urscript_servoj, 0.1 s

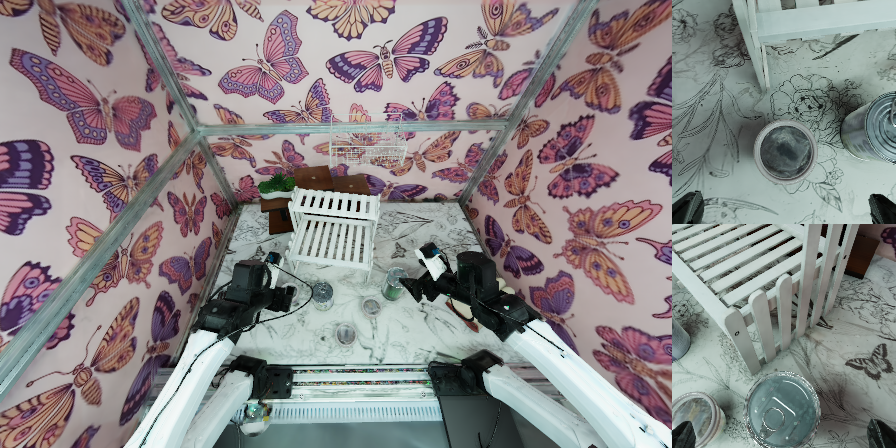R joints 21 48 37 -24 -16 -11, 253 -159 207, 64 54 -55, 64 -77 0, 92. L joints -12 46 41 -48 3 5, 226 247 167, 58 -18 -79, -30 -96 0, 91. Camera -51 69 803, 64 0 -77, -1 -100 -1
servoj([0.3589, 0.8394, 0.6427, -0.4192, -0.2804, -0.1919]) # right
rq_move(1) # right
servoj([-0.2085, 0.8055, 0.7113, -0.8319, 0.0437, 0.0790]) # left
rq_move(5) # left

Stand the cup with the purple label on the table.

halt
